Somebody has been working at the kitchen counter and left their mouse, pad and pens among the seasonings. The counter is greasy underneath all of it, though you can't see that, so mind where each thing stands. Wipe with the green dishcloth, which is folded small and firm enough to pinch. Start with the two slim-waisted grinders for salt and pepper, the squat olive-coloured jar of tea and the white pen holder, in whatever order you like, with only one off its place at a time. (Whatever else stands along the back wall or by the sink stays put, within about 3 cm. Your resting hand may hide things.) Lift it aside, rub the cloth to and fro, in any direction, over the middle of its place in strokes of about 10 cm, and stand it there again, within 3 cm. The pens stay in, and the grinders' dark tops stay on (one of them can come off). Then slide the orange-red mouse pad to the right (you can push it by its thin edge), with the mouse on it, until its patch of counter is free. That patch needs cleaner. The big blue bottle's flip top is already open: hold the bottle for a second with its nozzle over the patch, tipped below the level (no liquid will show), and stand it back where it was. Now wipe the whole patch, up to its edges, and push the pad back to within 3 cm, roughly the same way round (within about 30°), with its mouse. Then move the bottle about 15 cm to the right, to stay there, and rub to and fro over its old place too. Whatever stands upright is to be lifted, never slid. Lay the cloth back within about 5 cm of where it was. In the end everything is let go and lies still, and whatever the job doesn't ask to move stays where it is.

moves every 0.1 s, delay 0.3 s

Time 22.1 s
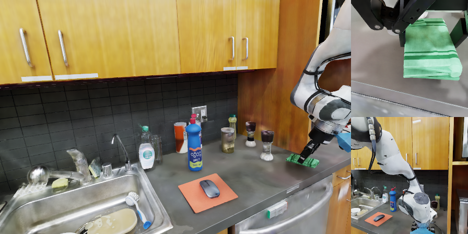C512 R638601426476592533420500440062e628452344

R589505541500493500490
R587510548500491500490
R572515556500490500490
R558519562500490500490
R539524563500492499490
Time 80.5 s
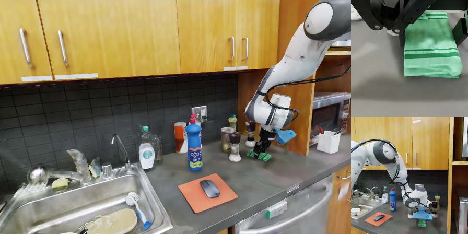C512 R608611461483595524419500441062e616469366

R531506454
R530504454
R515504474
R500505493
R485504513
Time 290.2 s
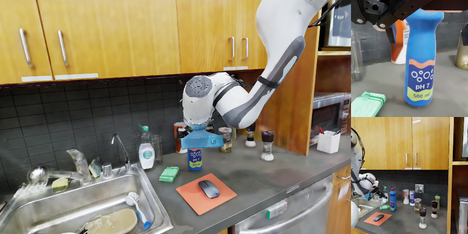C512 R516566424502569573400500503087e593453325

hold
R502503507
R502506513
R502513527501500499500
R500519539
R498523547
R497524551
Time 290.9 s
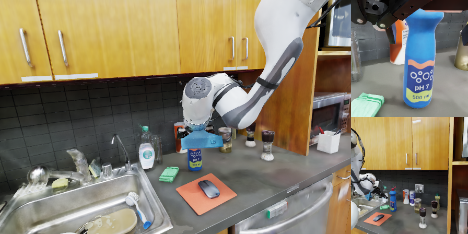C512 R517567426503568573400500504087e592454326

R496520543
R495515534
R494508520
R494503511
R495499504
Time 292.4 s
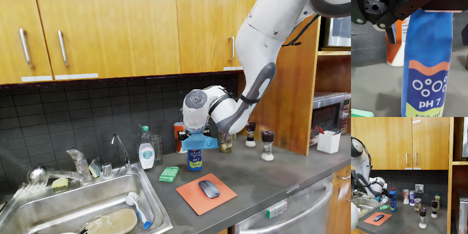C512 R517576445503568573400500503087e581463334

hold
hold
hold
hold
hold
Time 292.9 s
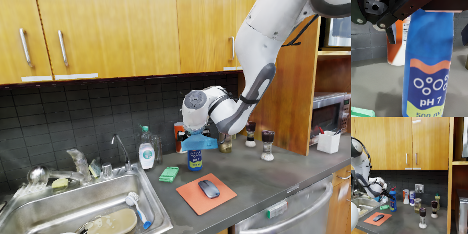C512 R517576445503568573400501503087e581464334

hold
R501500499500500500460
R501500499500500500460
R501500499500500500460
R501500499500500500460
R501500499500500500460
R501500499500500500460
R501501499499500500460
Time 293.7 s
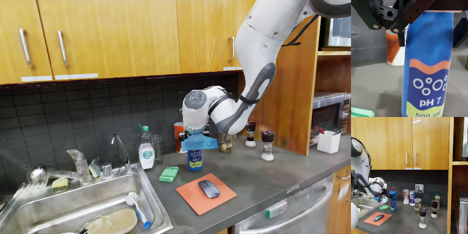C512 R517576445503568574400501503060e581464334

R501501499499500500460
R501501499499500500460
hold
hold
hold
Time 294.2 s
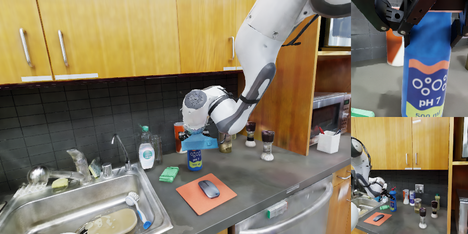C512 R517576445503568574400501503051e581463334

hold
R501494499
R500487499
R502479500
R503471501
R514470507501502500490
R524471512502505501490
R543477520502509500490
R557481527502512500490
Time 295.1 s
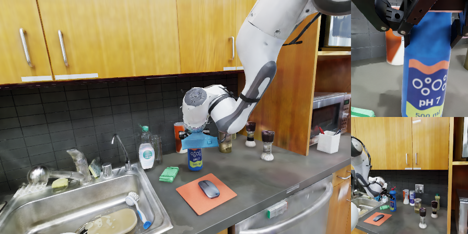C512 R518574444503569572400501504051e582463334

R567483532502514500490
R572483534502516500490
R564483530503515500490
R555484526503514501490
R536489518503510501490
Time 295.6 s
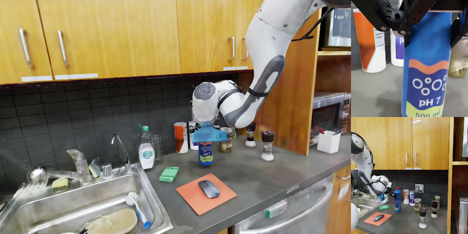C512 R535572451511570571401501515051e587460335

R522495512503507501490
R510499508503505501490
R503502507503503501490
R499503508504502501490
R497505510504502501490
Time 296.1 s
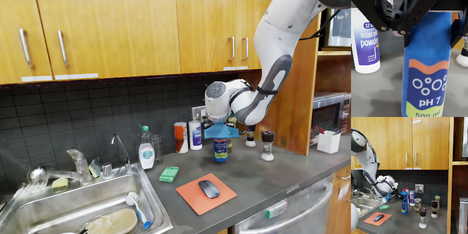C512 R553573457520570568404502527051e591459338

R496501510504501501490
R496501510504500501490
R495501510504500501490
R495501510504500501490
R495501510504500501490
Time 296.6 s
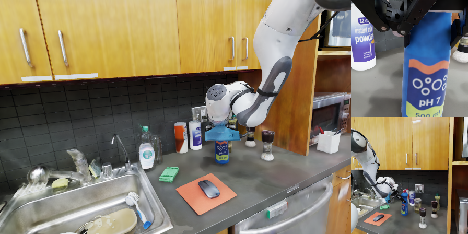C512 R554576457522571568404502529051e590459338

R495501510504500501490
R495501509504500500490
R496501507
R500500500500500500490
hold
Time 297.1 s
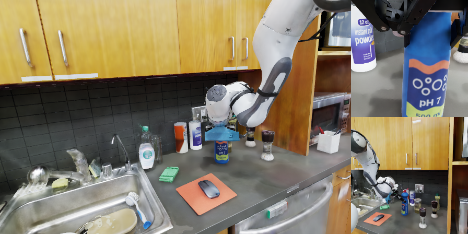C512 R554576457522569569404501529051e590460338

R500495499
R500495499
R500495499500500500536
R500495499500500500536
R500495499500500500536
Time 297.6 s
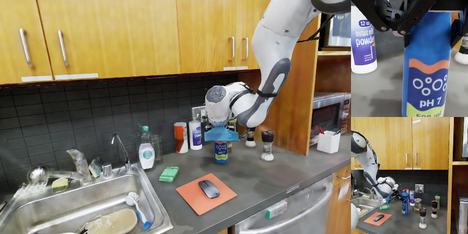C512 R554576458521569569404501529051e589460338

R500495499500500500527
R500494499500500500518
R500494499500500500510
R500494499
R501495499
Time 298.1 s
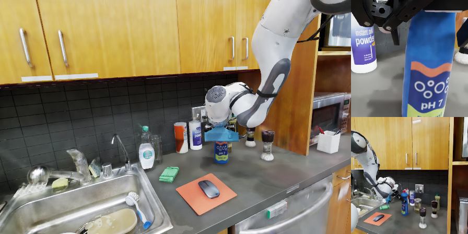C512 R554576458522569569404501529082e589460338

R501496498
R502497498
R502498498
R502499498
R503500498
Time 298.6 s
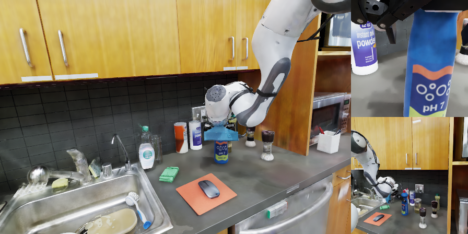C512 R553575458521569570404500529087e589460338

R501497490
R499493482
R494485466
R490478454
R484480452498501501500
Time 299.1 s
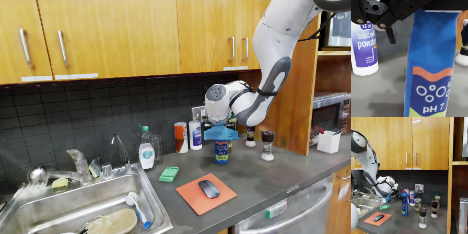C512 R553574458521569570404500529087e590460338

R480485455497501502500
R467500464494502503500
R454514471492502503500
R437526477490502503500
R425533482489502502500
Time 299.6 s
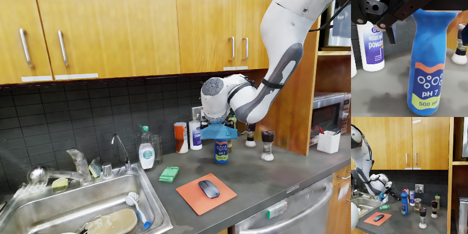C512 R546568444521570569404501528087e595454331

R416539488489503502500
R412544492489503502500
R411547495489503502500
R411548496488503502500
R416547497488503503500
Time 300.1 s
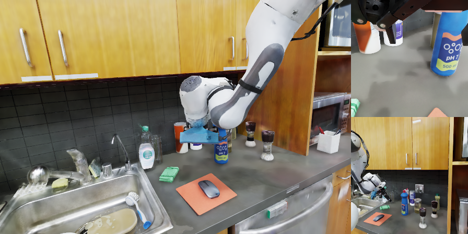C512 R523575431517580557404499529087e587458331

R420545498489503503500
R434540501491502502500
R447535503492502502500
R465527506495502501500
R479520508496503501500
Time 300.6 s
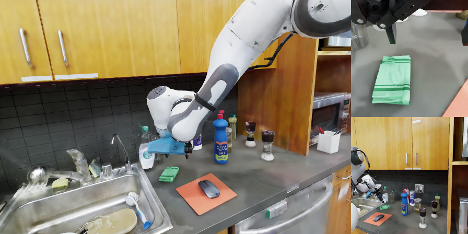C512 R494587425514588545405500531087e572473336

R489515509498503501500
R494513507498502501500
R496513505498502500500
R497513504498502500500
R497512504
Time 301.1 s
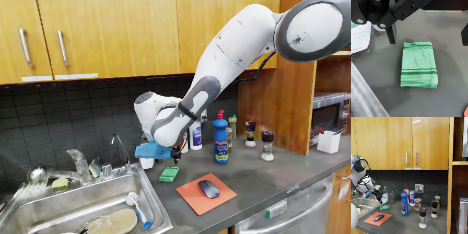C512 R484591426513590542405500531087e566482339

R497509503
R498505502
R498501500
R499498499
R500497498
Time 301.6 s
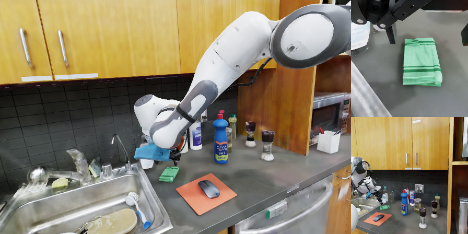C512 R484595427514591540405500532087e565485341

R501498499
R502499499
R502499499
R502499499
R502499499
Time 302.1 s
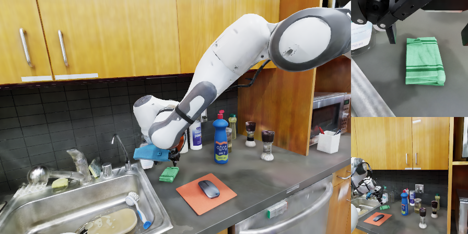C512 R483595427514591540405500532087e565486342

R502499499
R502499499
R502499499
R502499499
R502499499
R502499499
R502499499
R502499499
R502499499
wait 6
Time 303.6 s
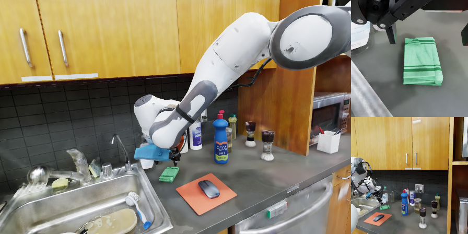C512 R484595427514591540405501533087e565485342

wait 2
R500507505
R500515509
R501529515
R501542521
R499544522
R497541522
R493527518
R490516513
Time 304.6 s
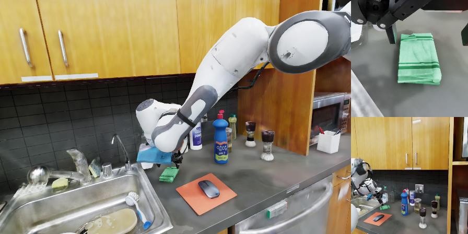C512 R486600428516590540406502533087e564487342

R488508510
R488505508
R490505507
R491506507
R492507506
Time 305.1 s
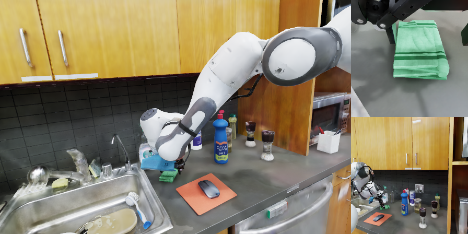C512 R488607432516590540406502533087e563492345

R494506505
R496504503
R498502500
R499499498
R499498497
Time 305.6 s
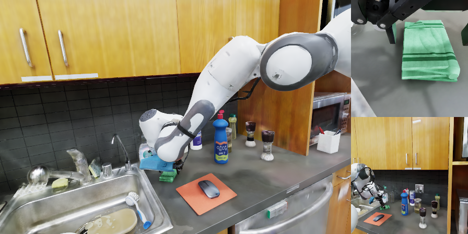C512 R486608434515590541405501532087e562494346

R500498497
R501499498
R503499498
R503499499
R503499499
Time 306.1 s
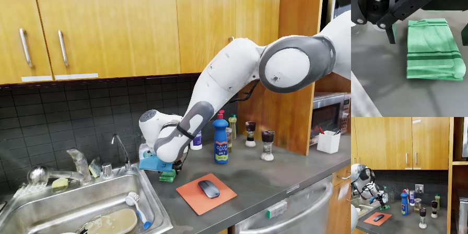C512 R485609434514590540405500532087e562495346

R503499498
R502499498
R502499498
R502499498
R502499498
R502499498
R502499498
R502498499
R502498499
R501499499
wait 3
R500500500500501500460
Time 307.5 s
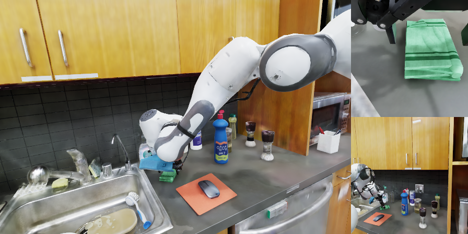C512 R485609433514591540405500532087e562495346

R500500500500501500460
R500500500500501500460
R500500501500500500460
R500500501500500500460
R500500501500500500460
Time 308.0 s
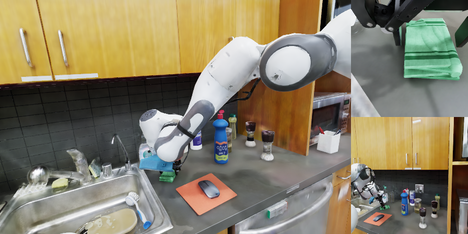C512 R485609433514591540405500532069e562495346

R500500501500500500460
R500500501500500500460
hold
hold
hold
